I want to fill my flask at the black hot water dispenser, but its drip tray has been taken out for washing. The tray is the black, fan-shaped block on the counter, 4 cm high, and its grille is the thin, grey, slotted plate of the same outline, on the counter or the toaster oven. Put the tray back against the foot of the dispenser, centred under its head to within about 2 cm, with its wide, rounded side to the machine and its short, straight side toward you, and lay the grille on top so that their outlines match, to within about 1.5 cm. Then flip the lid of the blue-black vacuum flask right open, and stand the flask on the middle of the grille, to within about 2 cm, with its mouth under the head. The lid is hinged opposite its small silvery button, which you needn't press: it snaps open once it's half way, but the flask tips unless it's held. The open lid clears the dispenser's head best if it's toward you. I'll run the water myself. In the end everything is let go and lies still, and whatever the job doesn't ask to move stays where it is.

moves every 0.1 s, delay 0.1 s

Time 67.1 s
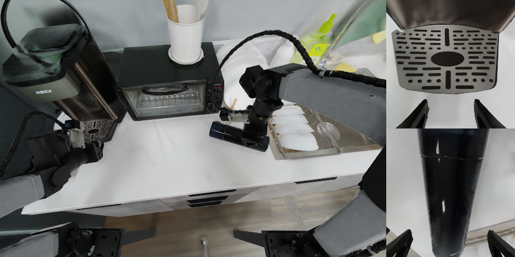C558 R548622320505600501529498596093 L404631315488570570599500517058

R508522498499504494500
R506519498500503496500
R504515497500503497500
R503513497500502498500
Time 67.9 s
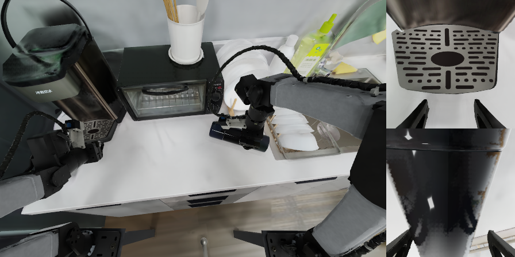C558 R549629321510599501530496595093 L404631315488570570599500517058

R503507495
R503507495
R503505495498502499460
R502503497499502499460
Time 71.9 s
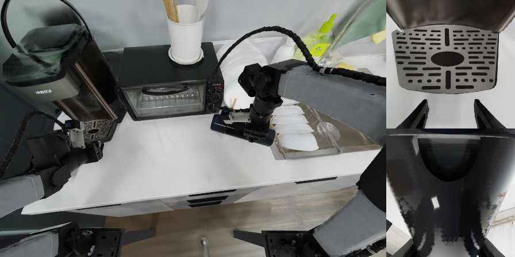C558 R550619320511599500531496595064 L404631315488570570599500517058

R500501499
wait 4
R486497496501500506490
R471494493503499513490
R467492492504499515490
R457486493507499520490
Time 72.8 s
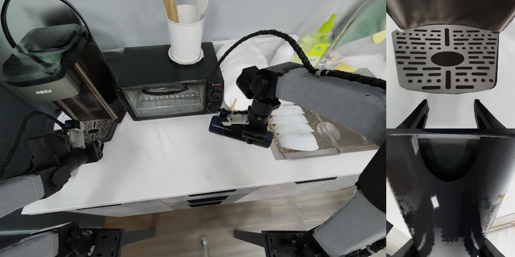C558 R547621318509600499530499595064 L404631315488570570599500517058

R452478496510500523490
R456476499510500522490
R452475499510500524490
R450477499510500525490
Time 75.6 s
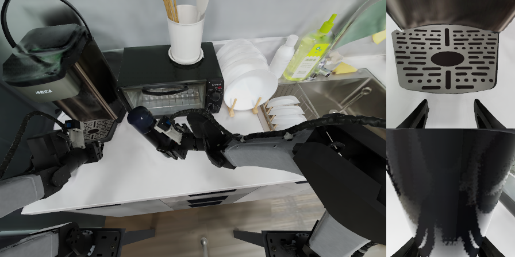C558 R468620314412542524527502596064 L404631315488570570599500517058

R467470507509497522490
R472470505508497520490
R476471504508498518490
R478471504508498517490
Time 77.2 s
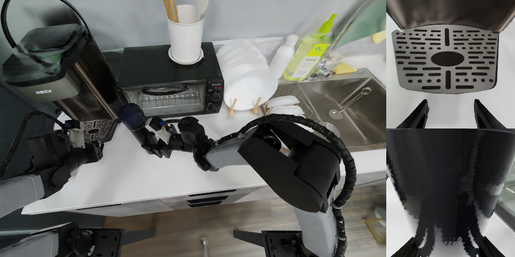C558 R455621316405521524525504597064 L404631315488570570599500517058

R495472501508499509490
R496473503508499509490
R497477503507500507490
R498481504505500506490
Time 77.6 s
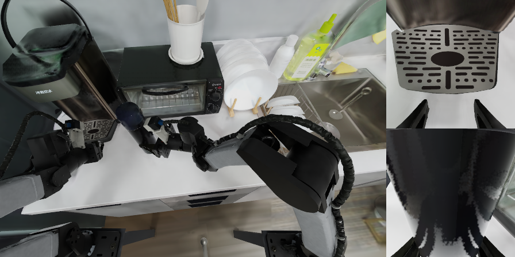C558 R453618316404517523524502597064 L404631315488570570599500517058

R500487503503500504490
R501493502
R501497502
R501499502
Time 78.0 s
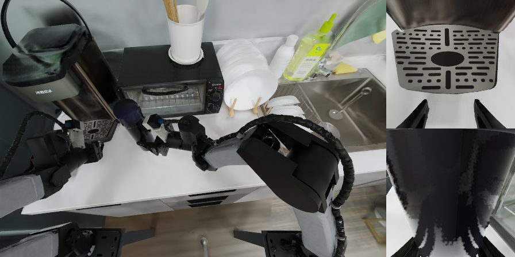C558 R453614316403511523523500597064 L404631315488570570599500517058

R501500502
hold
R501507501
R500512500500501501490
R500513500
R501517500
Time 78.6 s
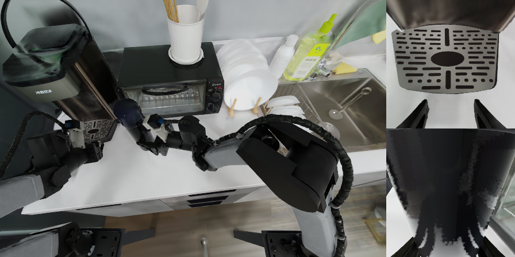C558 R452614316403510523523499597064 L404631315488570570599500517058

R501518501500501500490
R501517501
R501516501500501501490
R501516501
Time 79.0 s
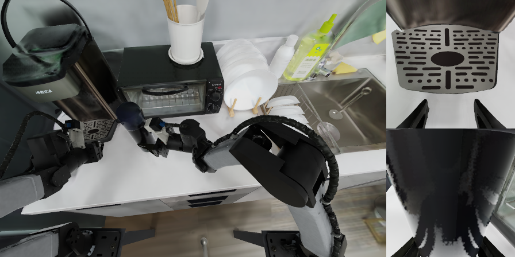C558 R452617316403509523523499597064 L404631315488570570599500517058

R501514501
R501512501500501501490
R501508501
R501507501
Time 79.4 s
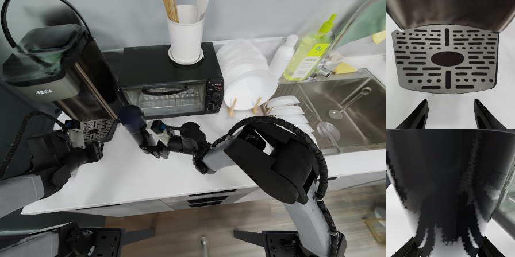C558 R453620316403508523523500597064 L404631315488570570599500517058

R501506502500501500530
R501506502500501500530
R501510501499501499521
R504527498494501493500
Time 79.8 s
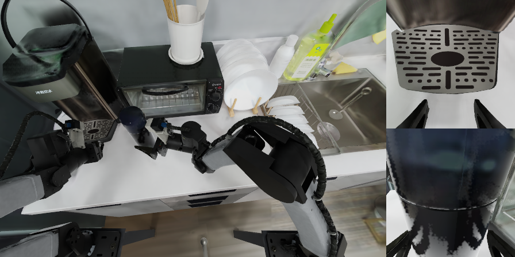C558 R452614317403500523523495597092 L404631315488570570599500517058

R504534497492501491500
R504534497492501491500
R504532498493500491500
R503526499494500493500
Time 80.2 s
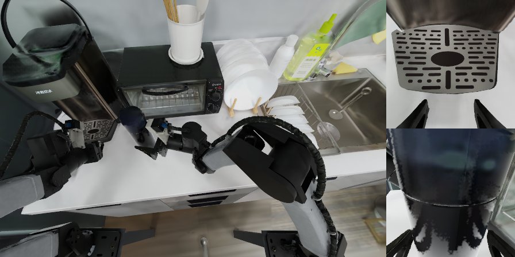C558 R452616317403501523523496597092 L404631315488570570599500517058

R502516500496500495500
R500507499
hold
R500498500
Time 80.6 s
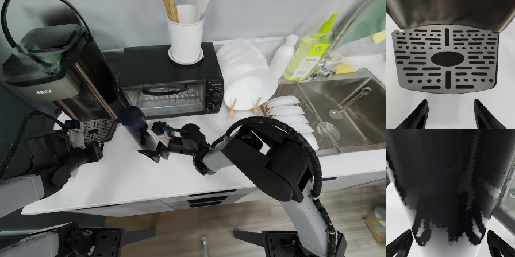C558 R453622316403508523523500597092 L404631315488570570599500517058

R500497500
R500497500
R500497500
R500497500
R500497500
R500497500
R500497500
R500497500
R512495498 L502495488
R523493495500500500500 L504490477
R534486494500500496500 L511486470502500500500
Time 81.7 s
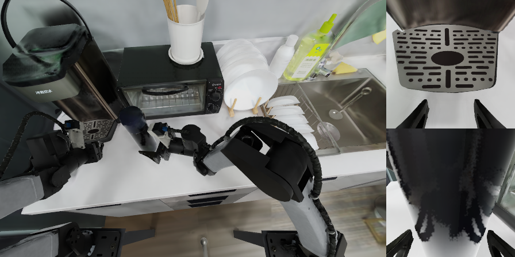C558 R454624315403510523523501597092 L404630314488570571599500517058

R537467496502499495500 L517486469502500500500
R529456498504497497500 L518495473500500499500
R523452500504494497486 L524500477500499499505
R519459499501491495486 L526503481502497499505
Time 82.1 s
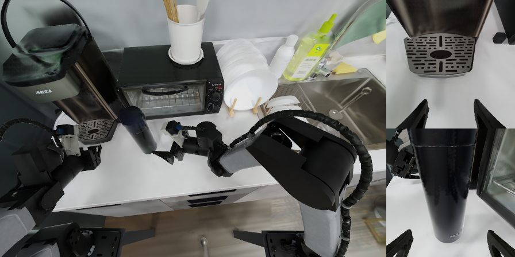C558 R466618315404515524524500597090 L410622307489563577599500514059

R517471498499490493492 L525503484502496499500
R518468498498489494488 L519500487504494499505
R517464498499488495488 L515497489505492500505
R514463498499489496493 L513498489505492500500
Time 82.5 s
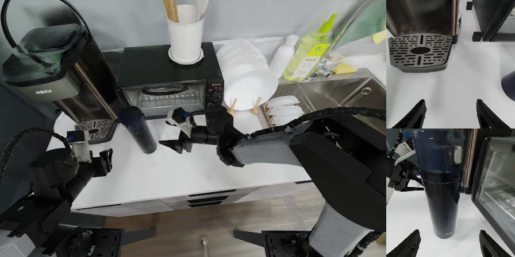C558 R473608316404520518518499598071 L421620304493558581599499510065

R515458499500489497490 L512499489505492500505
R517457497500488497490 L511498489506491500505
R515463496499489497494 L509499490505491501500
R518461498499490497491 L511497490506491501505
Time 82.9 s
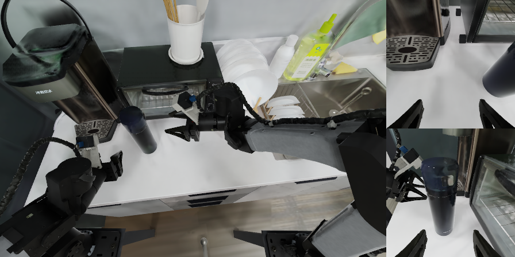C558 R478597319403522511511498599058 L430619301494553585600498508071

R518460497499489496492 L512496490507490501500
R515466495499490497500 L508496492506491501500
R517463496499491498492 L513493495509490500506
R518463495499490498492 L520488499513489500506
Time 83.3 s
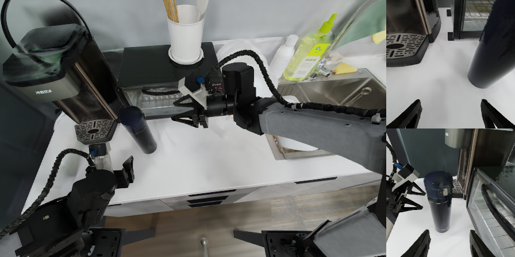C558 R483588322403525505504498600048 L437620297493550587600500508076

R514468494499491498500 L520486501513492499500
R514466495500492499493 L521481507516491496506
R514472492498492498493 L518478510517490494506
R514472492498492499500 L523479510517492495500
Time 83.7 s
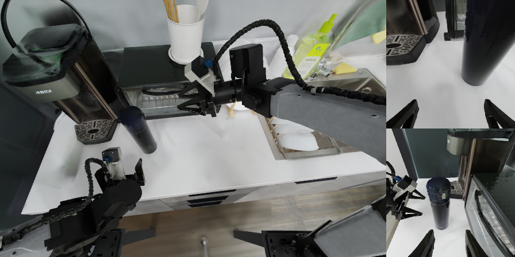C558 R487580324404527500499497600038 L444621296489544589599504511084

R510476492499493499500 L517483508513494496500
R507486491498495500500 L512485507512495496507
R503494489497496500500 L512483508511495495507
R502495491497497500500 L513487507510496497500
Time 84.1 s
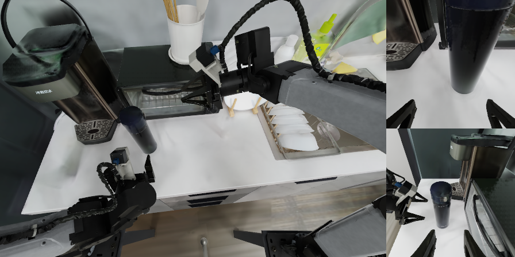C558 R489575324404528497496496600036 L450619298487535593599502513090

R501494492497497500500 L512489507508497498500
R502494492498497501500 L510490505508497498500
R501492494 L510490505507497499500
R500492496 L510490505507497500500
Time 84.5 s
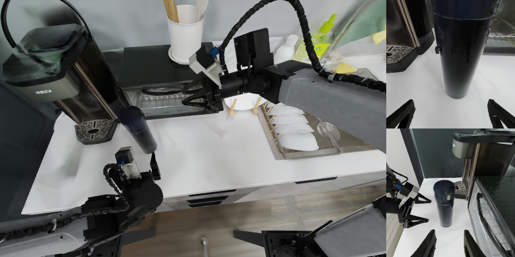C558 R490575323404528495494500600036 L454618299486531594599499515092

R500492498 L509491505506497500500
R500493499 L506492503505498501500
R501494500 L503493502504498501500
R500496499 L501493501503498501500
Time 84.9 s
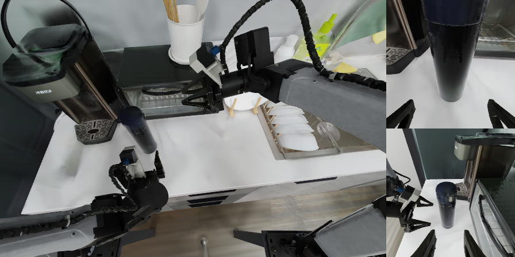C558 R490574322404527493493500600036 L456617300486527595599498515092

R500497499 L500494501503498502500
R500497500 L500495501502498502500
L500496501502499502500
L500497501
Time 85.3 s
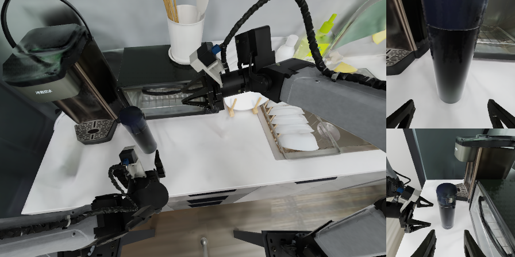C558 R490573322404527493493499600036 L457616300485526595599497516092

hold
hold
hold
hold
